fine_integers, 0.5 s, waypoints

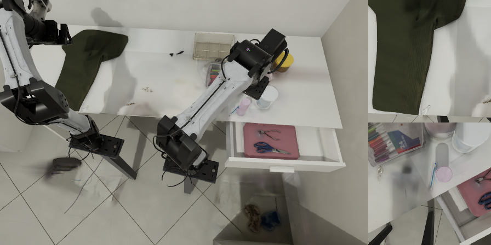R 235 -316 275, 38 -10 -92, -32 -95 -3, 66. L 238 334 311, 43 9 -90, 23 -97 1, 95. Camera -199 -221 877, 40 10 -91, 24 -97 0
23490,-31587,27544,30022,-4970,6259,6645,23780,33354,31092,-30018,-3453,-6906,9460

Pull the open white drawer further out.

20188,-41318,24461,27499,-10563,6041,3966,20131,42230,31917,-29323,-5713,-6791,9460
